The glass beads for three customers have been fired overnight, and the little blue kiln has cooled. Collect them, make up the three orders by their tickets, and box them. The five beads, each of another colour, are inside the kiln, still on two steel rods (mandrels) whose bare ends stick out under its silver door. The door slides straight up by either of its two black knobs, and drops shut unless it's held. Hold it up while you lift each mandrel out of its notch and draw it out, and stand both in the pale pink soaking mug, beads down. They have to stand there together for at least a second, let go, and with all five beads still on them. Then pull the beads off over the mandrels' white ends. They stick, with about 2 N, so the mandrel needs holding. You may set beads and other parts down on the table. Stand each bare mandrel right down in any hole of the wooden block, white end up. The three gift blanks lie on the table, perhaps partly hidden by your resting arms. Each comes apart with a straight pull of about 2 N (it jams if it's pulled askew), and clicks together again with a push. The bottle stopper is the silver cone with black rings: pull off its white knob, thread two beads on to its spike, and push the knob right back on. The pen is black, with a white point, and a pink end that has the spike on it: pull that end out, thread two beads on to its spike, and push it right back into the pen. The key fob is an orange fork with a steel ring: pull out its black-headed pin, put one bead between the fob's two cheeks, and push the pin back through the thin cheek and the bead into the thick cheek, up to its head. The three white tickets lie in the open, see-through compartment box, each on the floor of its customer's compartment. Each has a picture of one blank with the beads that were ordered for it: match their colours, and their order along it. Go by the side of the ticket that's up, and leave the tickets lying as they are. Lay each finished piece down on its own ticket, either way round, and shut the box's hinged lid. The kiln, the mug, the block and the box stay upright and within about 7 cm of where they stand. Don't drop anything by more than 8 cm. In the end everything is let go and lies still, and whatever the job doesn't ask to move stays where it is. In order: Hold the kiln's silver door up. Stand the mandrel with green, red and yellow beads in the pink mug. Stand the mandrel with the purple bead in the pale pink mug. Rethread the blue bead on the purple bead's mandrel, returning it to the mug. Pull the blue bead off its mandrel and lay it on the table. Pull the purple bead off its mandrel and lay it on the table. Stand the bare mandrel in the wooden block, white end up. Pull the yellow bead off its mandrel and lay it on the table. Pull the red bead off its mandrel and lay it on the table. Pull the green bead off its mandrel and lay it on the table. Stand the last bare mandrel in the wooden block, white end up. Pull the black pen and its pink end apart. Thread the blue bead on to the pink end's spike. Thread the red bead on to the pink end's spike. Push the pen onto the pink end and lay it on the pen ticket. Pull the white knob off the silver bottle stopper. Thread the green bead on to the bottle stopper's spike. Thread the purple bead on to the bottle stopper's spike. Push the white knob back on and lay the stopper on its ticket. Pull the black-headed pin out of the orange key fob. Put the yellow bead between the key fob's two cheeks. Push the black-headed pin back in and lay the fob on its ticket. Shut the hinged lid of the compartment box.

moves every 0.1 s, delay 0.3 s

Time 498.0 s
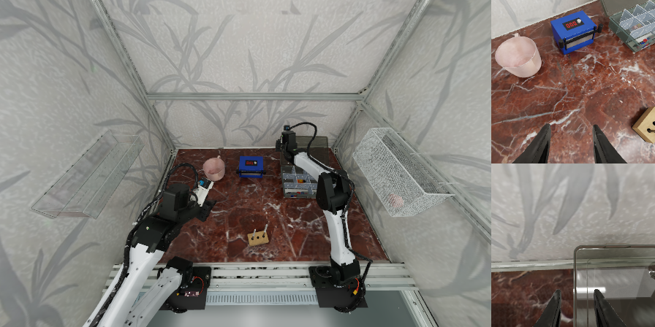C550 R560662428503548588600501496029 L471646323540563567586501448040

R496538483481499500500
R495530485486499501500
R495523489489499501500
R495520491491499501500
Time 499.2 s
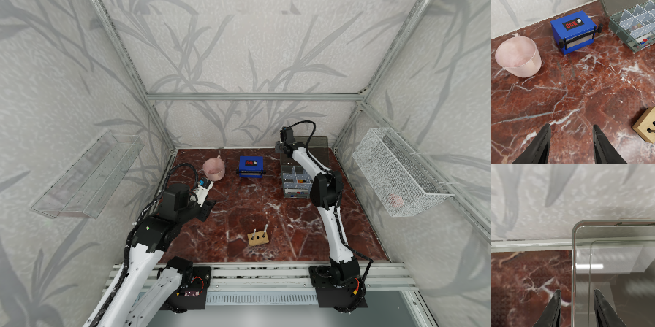C550 R561674427503564577600499497029 L471646323540563567586501448040

R496509493496500501500
R498506495
R498503497
R499503498
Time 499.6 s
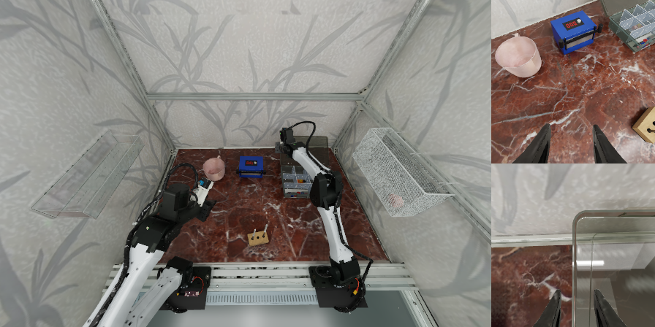C550 R561676425502568573600500496029 L471646323540563567586501448040

R499503498
R499503498
R499502498
hold
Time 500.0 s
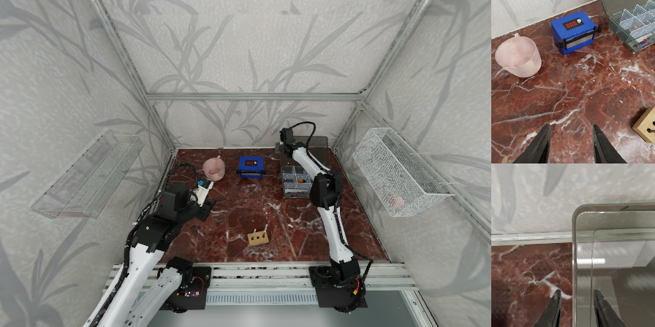C550 R561677425502568573600501496029 L471646323540563567586501448040

R499496501
R498493502
R499492502
R499492502
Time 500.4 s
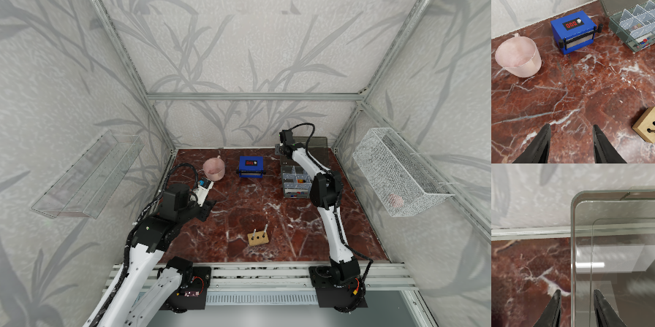C550 R561679424503570572600500496029 L471646323540563567586501448040

R499493502
R500493502
R500493502
R500494502
R500494501
R500494501
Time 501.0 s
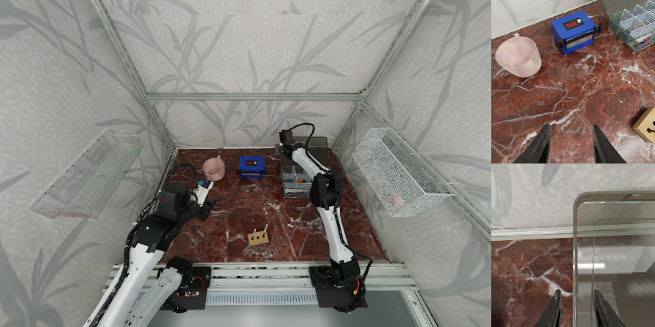C550 R561679424502569572600500496029 L471646323540563567586501448040

R500497500
R499500499
R499501499500500500495
R500502498500500499495
R500500498500500499494
R501500498500500499494
R501500498499500499494
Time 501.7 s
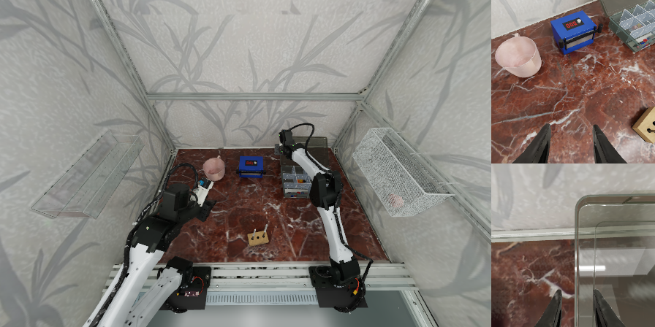C550 R560679425502568573600501497024 L471646323540563567586501448040

R502501497499500499494
R502500498499500499494
R502500498499500499494
R501499498500500500494
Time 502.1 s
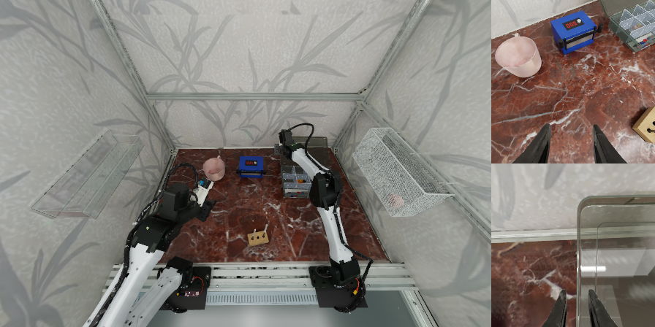C550 R560679425502568573600501497017 L471646323540563567586501448040

R501499498499500500495
R501498499500500500495
R501497501500500500495
R501498501500500500495
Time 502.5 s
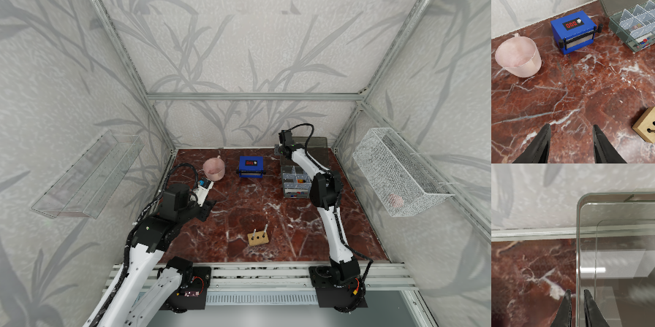C550 R560679424502569572600501497008 L471646323540563567586501448040

R502497501
R502497501
R501497501
R500498501500500500507
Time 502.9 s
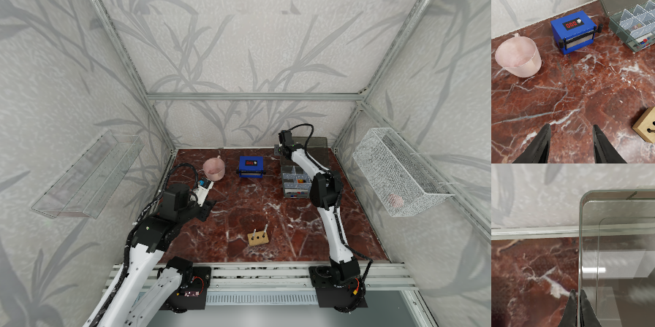C550 R560679424502569572600501497002 L471646323540563567586501448040

R499497502
R499495502503500500500
R500495503505500500500
R500493502507500500500
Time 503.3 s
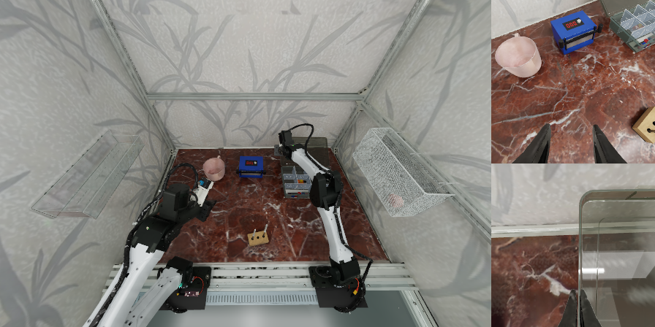C550 R560680423502570571600500497002 L471646323540563567586501448040

R500490501509501500500
R500488500512501500500
R501486499514501500500
R500484499515501500500
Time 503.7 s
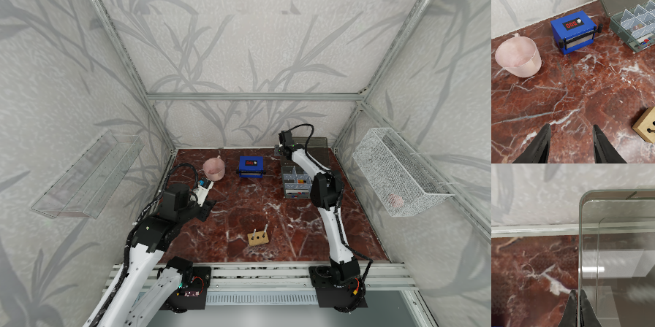C550 R560679423502569573600500497002 L471646323540563567586501448040

R500483500516501500500
R500483500517501500500
R500482499517501500500
R500482498518501500500
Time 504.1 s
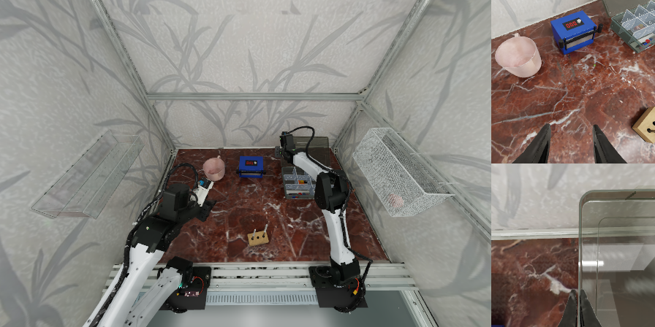C550 R560677421502560580600500498002 L471646323540563567586501448040

R500482498517501500500
R500482497518502500500
R500483497518501500500
R500482496518501500500
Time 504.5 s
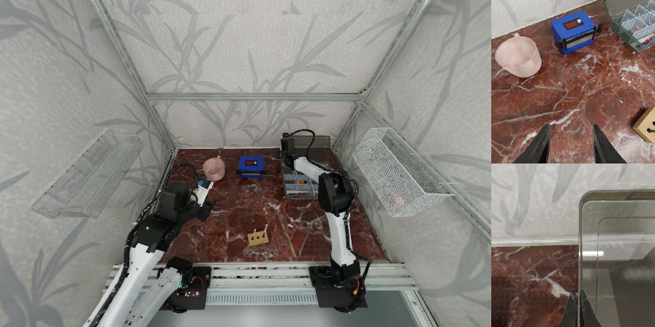C550 R560674419502550587600500498002 L471646323540563567586501448040

R500482495518501500500
R500483494518501500500
R500483493518501500500
R500483493518501500500
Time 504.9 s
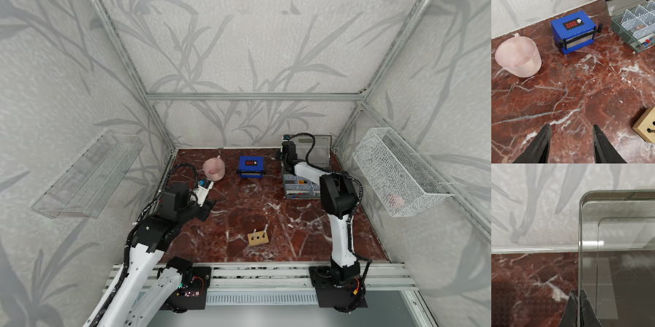C550 R560672417502541591600500498002 L471646323540563567586501448040

R500483492518501500500
R500483491518501500500
R500483490518501501500
R500483489518501501500
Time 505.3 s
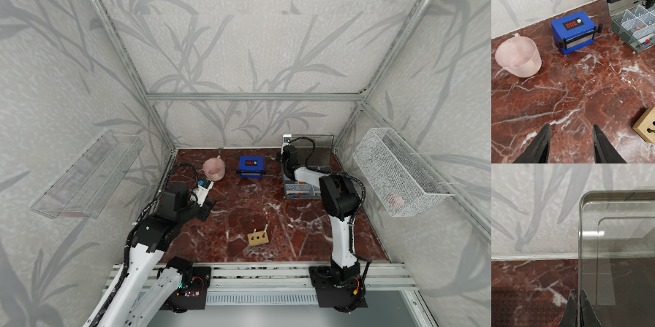C550 R560669415502529596600500498002 L471646323540563567586501448040

R500484488518501501500
R500484487519501500500
R500485487519501500500
R500485487519501501500
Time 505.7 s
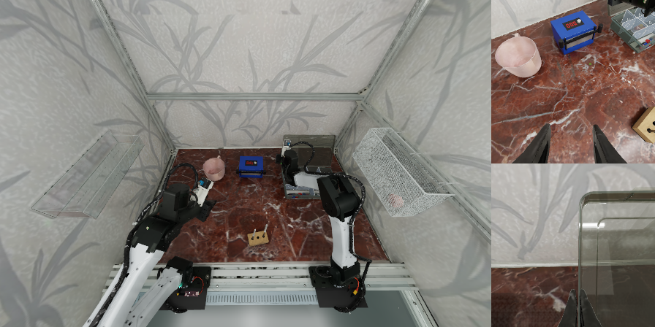C550 R560667413502516599600500498002 L471646323540563567586501448040

R501485487519502501500
R501488486519502501500
R500490485520501501500
R499493488516501501500
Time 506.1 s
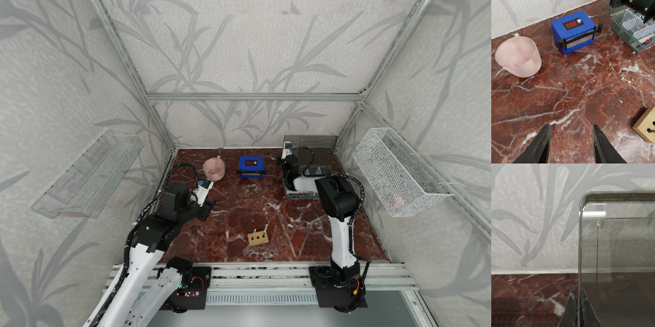C550 R560665410502506600600500498002 L471646323540563567586501448040

R499494487516500501500
R499492486516500501500
R498493486515500501500
R498494485514500501500
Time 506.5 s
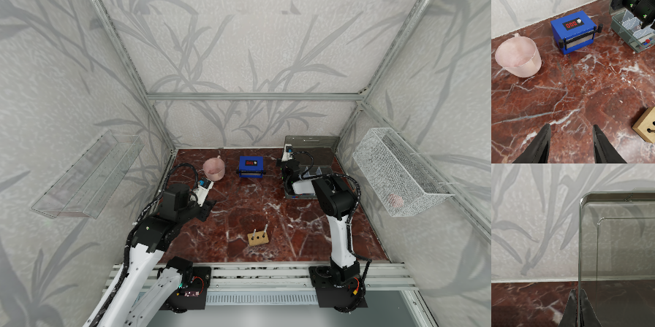C550 R560663408503494600600500497002 L471646323540563567586501448040

R497494485514500501500
R497495485514499501500
R497497486512499501500
R498498487510499501500
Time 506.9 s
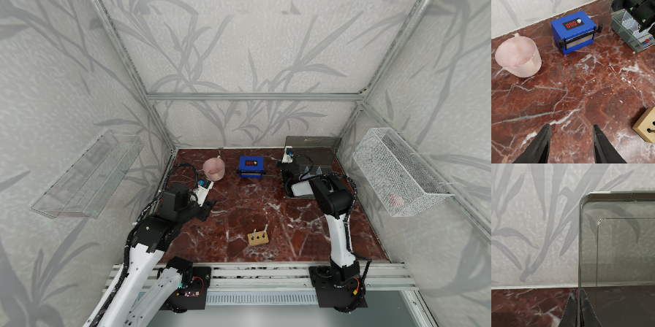C550 R561662407504487599600500496002 L471646323540563567586501448040

R498498488508499501500
R498499489507499501500
R497501490506499501500
R497501490506499501500
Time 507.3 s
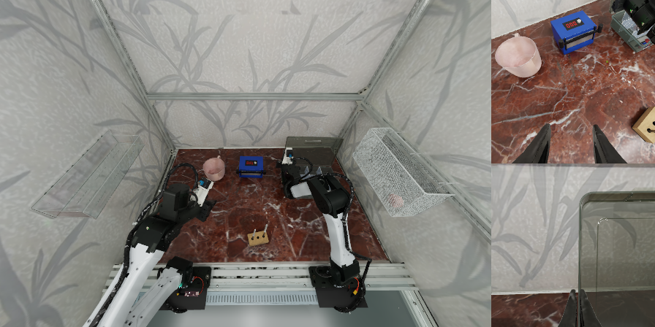C550 R561661405505482598600500495002 L471646323540563567586501448040

R498502492505499501500
R499500494504499501500
R501496496504500501500
R502494498503500501500
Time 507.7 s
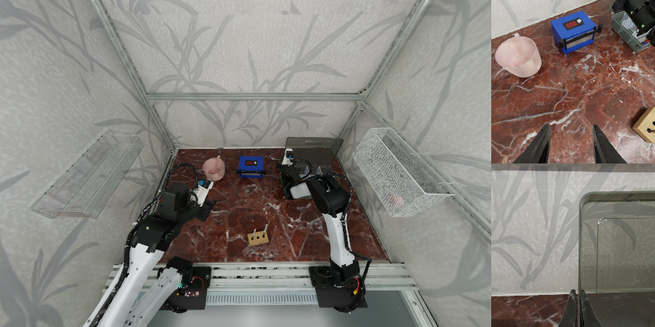C550 R560662404503480598600500496002 L471646323540563567586501448040

R502495499
R502496500
R501497500
R501498500
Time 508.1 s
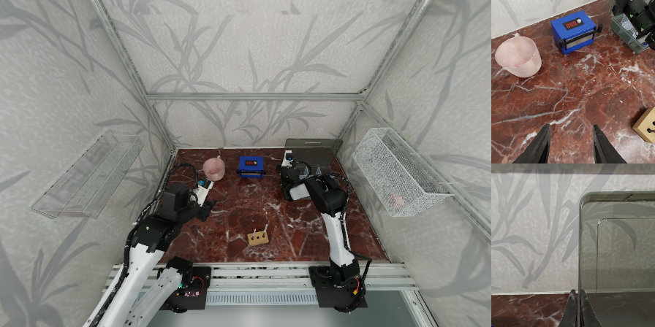C550 R560662403503478597600500497002 L471646323540563567586501448040

R501498500
R501498501
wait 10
R500499500501500500490
R500500500
R500501500
R500502500
R499502500501500501514
R499502500500500500509
R500503500500500500506
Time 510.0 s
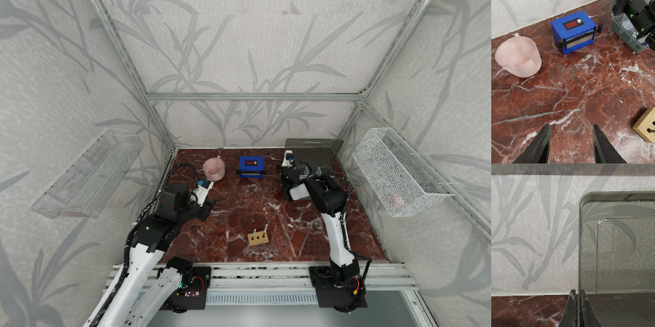C550 R560662403503477597600500497002 L471646323540563567586501448040

R500513502496500498500
R499517503494500498500
R498518504494500497500
R498517504494500497500
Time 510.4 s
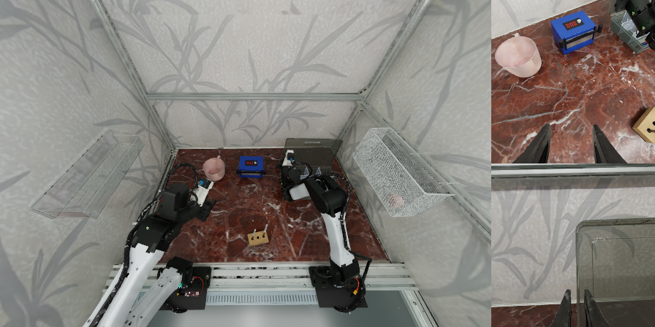C550 R560658402504471596600503497011 L471646323540563567586501448040

R499516503494500498509
R499514503495500498509
R499510502497500498506
R500506501
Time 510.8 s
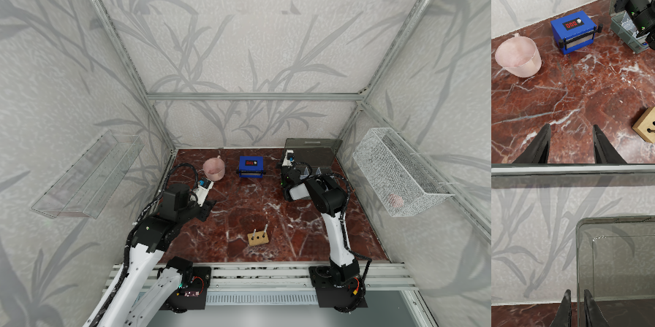C550 R560659402504474596600502497014 L471646323540563567586501448040

hold
R500498499
R499497499501500500510
R500497499501500500510
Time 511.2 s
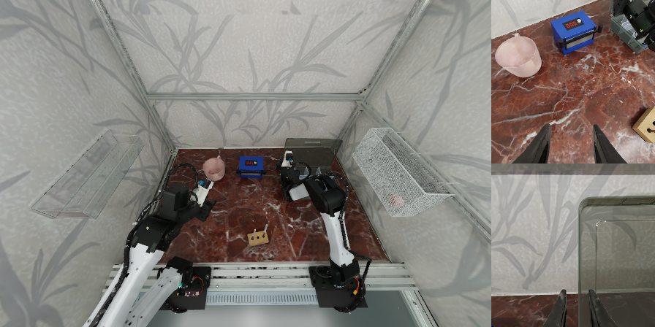C550 R560663403503477597600500497019 L471646323540563567586501448040

R500497499501500500506
R501497500
R500497499
R500497499
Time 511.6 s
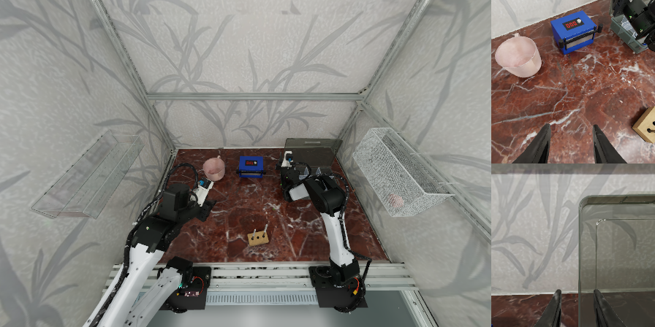C550 R560663403503477597600500497029 L471646323540563567586501448040

R500494488497500501500
R500491477493500501500
R503488466489500501500
R503479462488501502500
R511480458481501503500
R519491454473502503500
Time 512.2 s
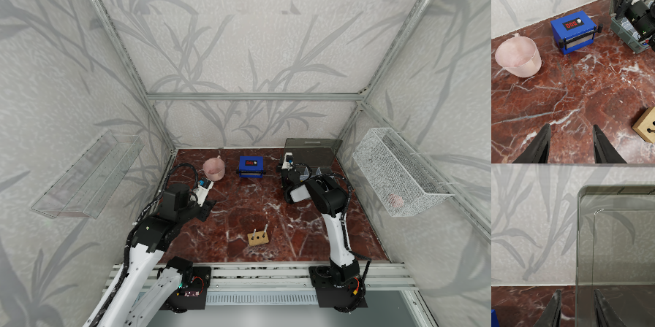C550 R560663396502486599600498498029 L471646323540563567586501448040

R532505449462502502500
R540516445455502502500
R548534442448502501487
R555553438443501500487
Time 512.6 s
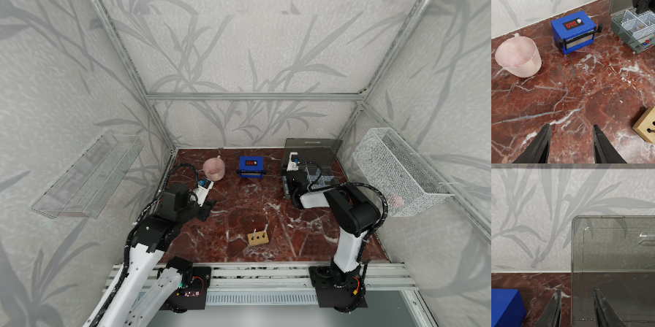C550 R563653384501502600600500499029 L471646323540563567586501448040

R556567434440500499483
R554564431440499500490
R540549439451498501489
R526536447462497502495
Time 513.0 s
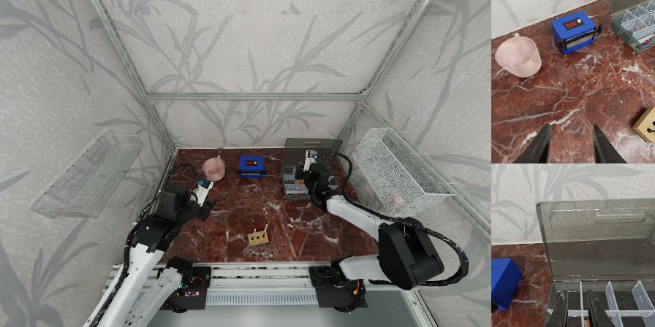C550 R581655370504542591600500495011 L471646323540563567586501448040

R509525461475496501500
R501514473484496501500
R498504484492497500500
R499498491496498500500
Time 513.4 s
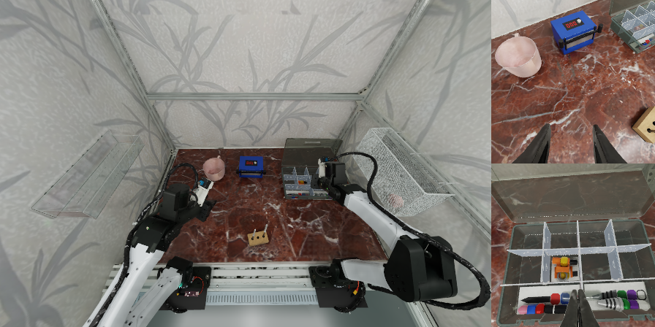C550 R593667357504574567600500493000 L471646323540563567586501448040

R500496494
R500496495
R501495496
R501497497
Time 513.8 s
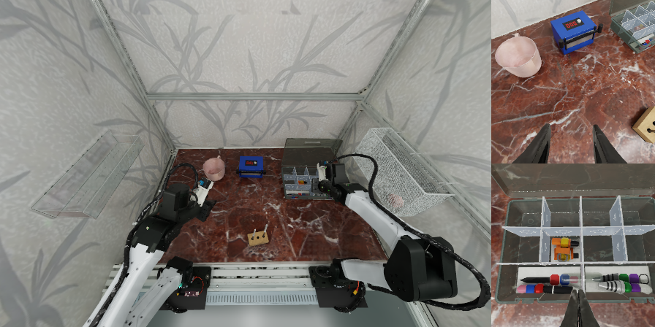C550 R592669354502578562600500496000 L471646323540563567586501448040

R501498499
hold
hold
hold
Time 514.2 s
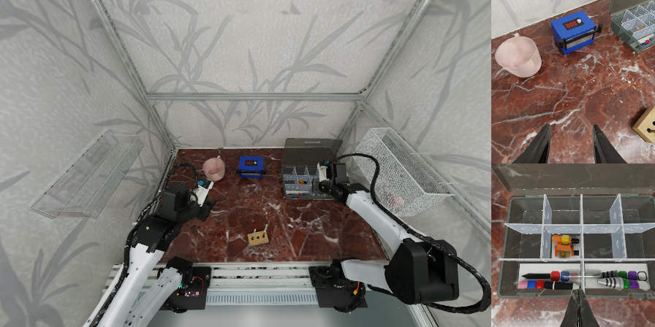C550 R592668353502579562600500497000 L471646323540563567586501448040

hold
R501491504502500500500
R502483508504500500500
R504461516509500500500
R506444522512500499500
R508431526515500499500
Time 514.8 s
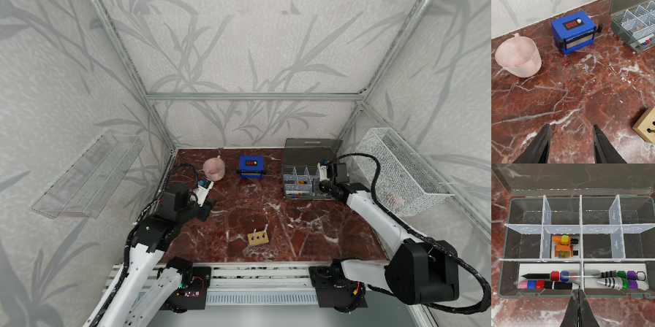C550 R593666354502578563600500497000 L471646323540563567586501448040

R508428527516500499500
R507440528513500499500
R505452529510500499500
R503471533505500500500
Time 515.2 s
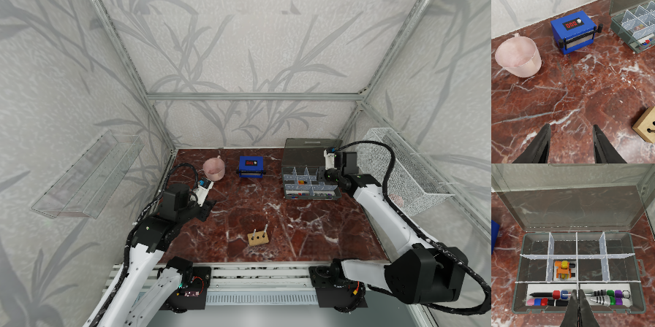C550 R595644363503566575600500496000 L471646323540563567586501448040

R502485535503500500500
R501496537
R500500538
R500502540501499500500
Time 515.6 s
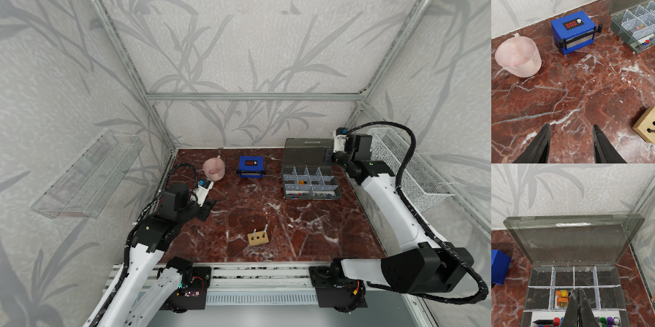C550 R597627373504556583600500495000 L471646323540563567586501448040

R500503540
R500506540
R500505543
R499508542
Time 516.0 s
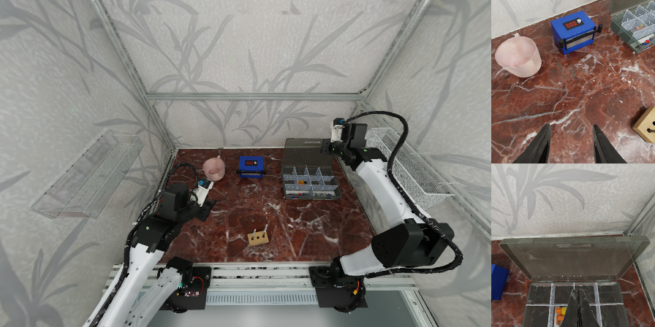C550 R597627384504556583600500495000 L471646323540563567586501448040

R500511541
R500513540
R500514540
R500514540
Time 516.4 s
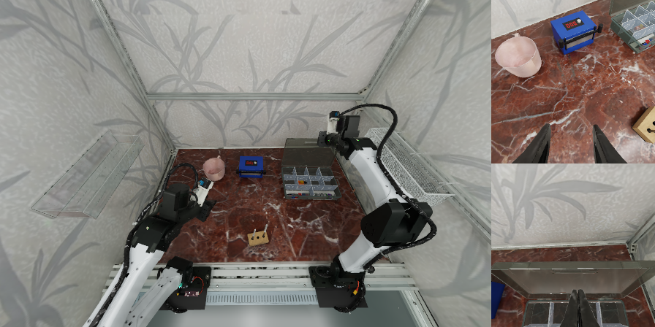C550 R597627398503554584600500496000 L471646323540563567586501448040

R500515540
R500514527
R500514513
R499513503
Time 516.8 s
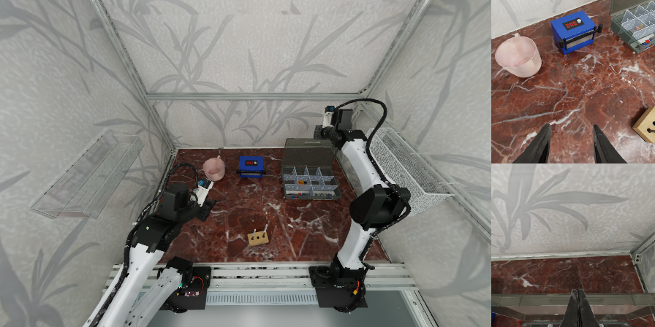C550 R597628412503553585600500496000 L471646323540563567586501448040

R500509502
R499507503
R499507504
R499507503
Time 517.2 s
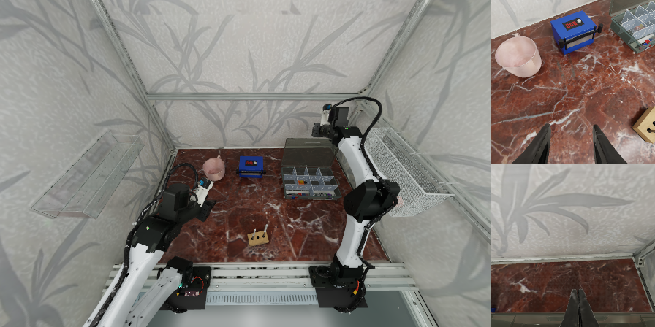C550 R598630413503555584600500496000 L471646323540563567586501448040

R499506503
R499506503
R500504503
R500502502
hold
R500498501
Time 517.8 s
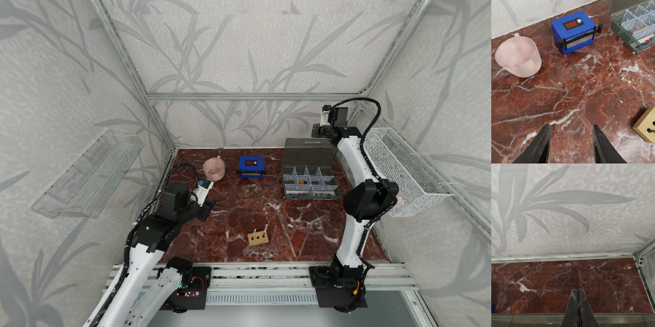C550 R597632414503556583600500496000 L471646323540563567586501448040

R500498501
R500498500
hold
hold
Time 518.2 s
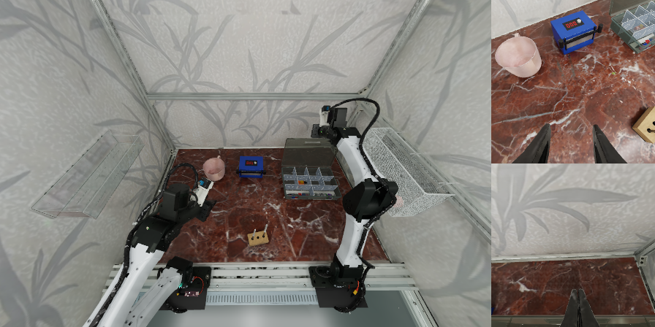C550 R597632414503556583600500496000 L471646323540563567586501448040

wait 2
R500508501497500500500
R500516503494501500500
R500524504491501500500
R500529504488501500500
R500531501486501500500
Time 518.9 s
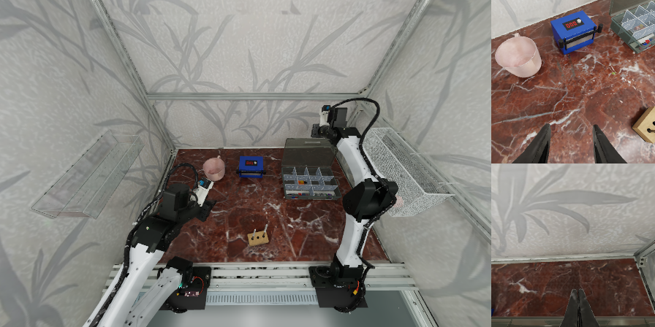C550 R597633415503556583600500496000 L471646323540563567586501448040

R500530499486501500500
R500525492488501500500
R500522486489501500500
R500515480491501500500
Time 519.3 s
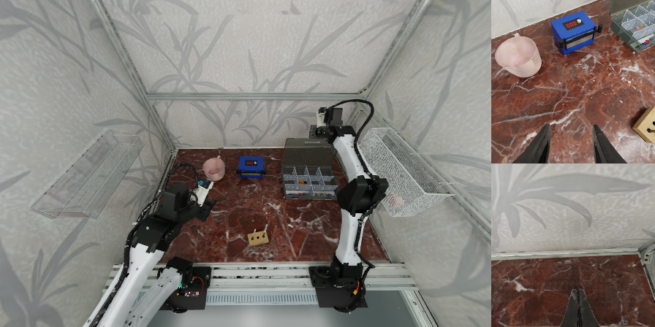C550 R597639418503562578600500496000 L471646323540563567586501448040

R500512475493501500500
R499510466492501501500
R499512460490501501500
R499514456488501500500
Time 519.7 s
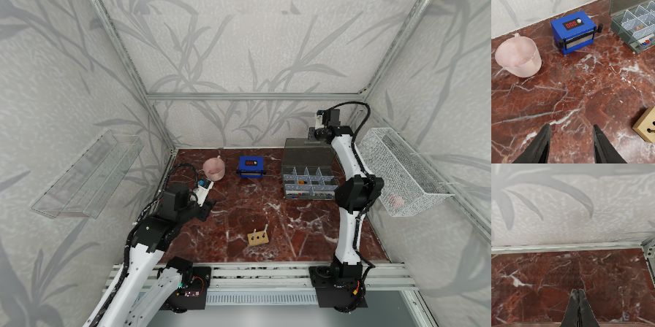C550 R597642416503564576600500496000 L471646323540563567586501448040

R499517453488501500500
R499520448487501500500
R500523445486501500500
R499527444486501500500
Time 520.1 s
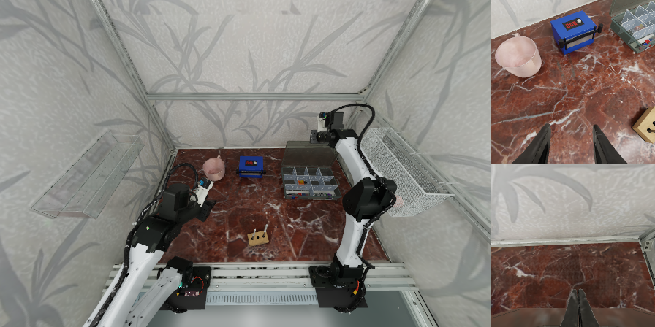C550 R597641408503566575600500496000 L471646323540563567586501448040

R499530444486502500500
R498534444486502500500
R498532446488502500500
R497527449490501500500
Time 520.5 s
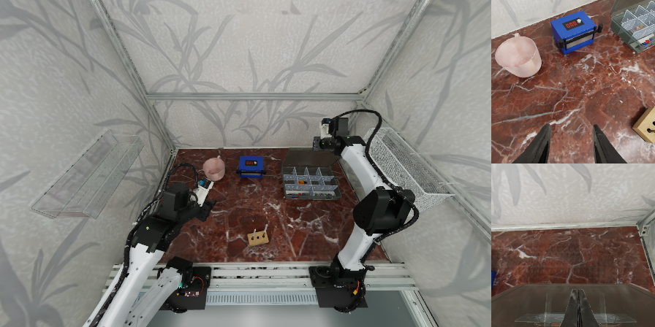C550 R597644393502570571600500497000 L471646323540563567586501448040

R497521453493501500500
R497519458496501500500
R497521460496501500500
R497524464497501500500
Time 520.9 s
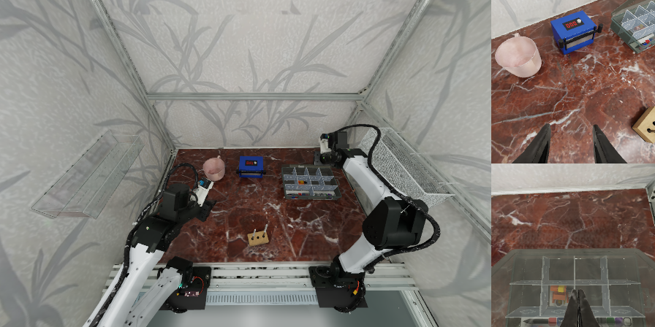C550 R596656376502579561600500497000 L471646323540563567586501448040

R498525467497502500500
R498527471
R498526474499502500500
R498525478
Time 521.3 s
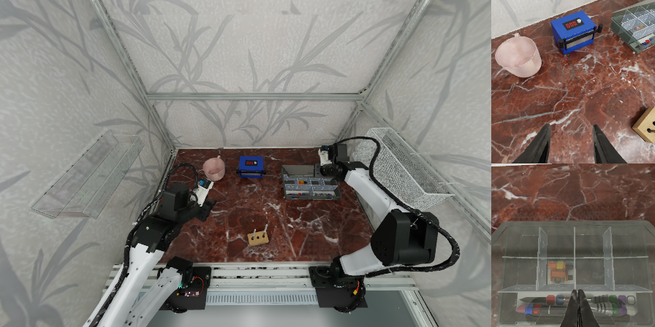C550 R596664366502582558600500497000 L471646323540563567586501448040

R499523482499501500500
R499521486
R499519487
R499518488
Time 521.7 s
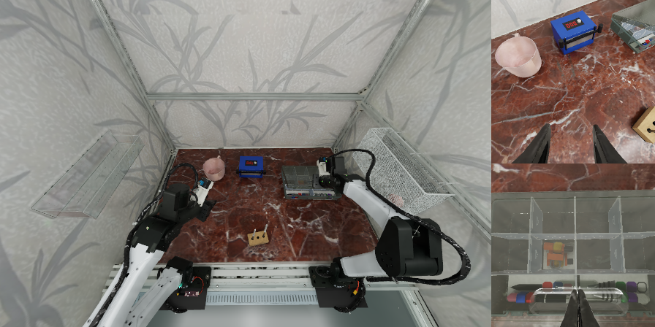C550 R595675358502583556600500496000 L471646323540563567586501448040

R499515490500501500500
R499507494
R499506495
R499508494
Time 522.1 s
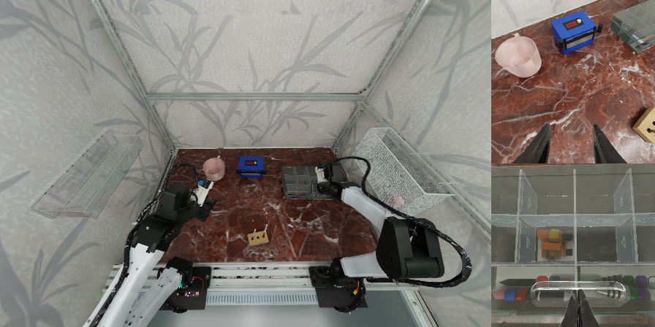C550 R595681355502583555600500496000 L471646323540563567586501448040

R499509492
R499510492
R499510492498501500500
R499509492497501500500
